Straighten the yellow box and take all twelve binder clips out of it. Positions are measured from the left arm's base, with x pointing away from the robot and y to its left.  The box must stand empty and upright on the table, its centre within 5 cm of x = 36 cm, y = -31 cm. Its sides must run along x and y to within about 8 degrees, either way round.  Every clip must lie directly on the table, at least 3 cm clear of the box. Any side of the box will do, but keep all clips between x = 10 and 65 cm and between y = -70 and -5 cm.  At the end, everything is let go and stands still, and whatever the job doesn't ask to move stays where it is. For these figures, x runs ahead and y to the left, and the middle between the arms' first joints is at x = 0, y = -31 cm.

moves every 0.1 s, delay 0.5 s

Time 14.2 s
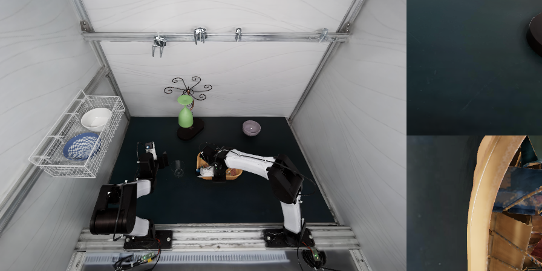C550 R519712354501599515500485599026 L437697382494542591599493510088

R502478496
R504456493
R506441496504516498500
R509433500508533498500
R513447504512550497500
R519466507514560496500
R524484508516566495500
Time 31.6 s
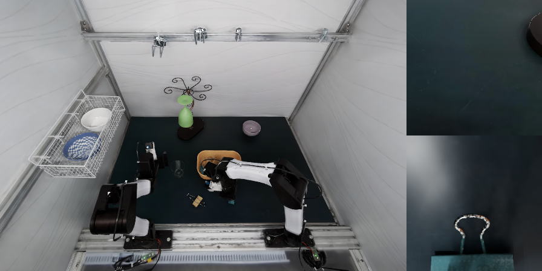C550 R535715330523597493528501596033 L437697382494542590599493510088

hold
R499480499
R499461498
R494441511502502502500
R490428524505505504500
R485442547509509506500
R483464562510513507500
R482492570510515506500
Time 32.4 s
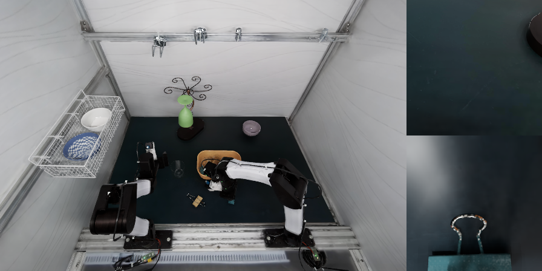C550 R535714331523597493528501596033 L437697382494542590599493510088

R480508573509515506500
R476509572510514508500
R471503574512514512500
R474499562512511512500
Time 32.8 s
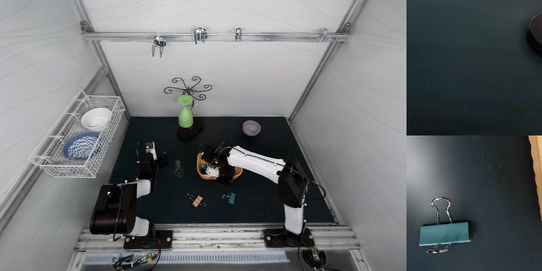C550 R528696342514599500535495594033 L437697382494542590599493510088

R479498549510509510500
R486497526506505506500
R489495513504503504500
R494495504502501503500
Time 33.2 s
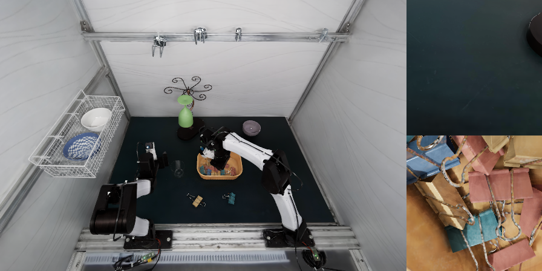C550 R523699363511599505548491587033 L437697382494542590599493510088

R495494503502500502500
R495494502502500502500
R495494503502500502500
R495495502
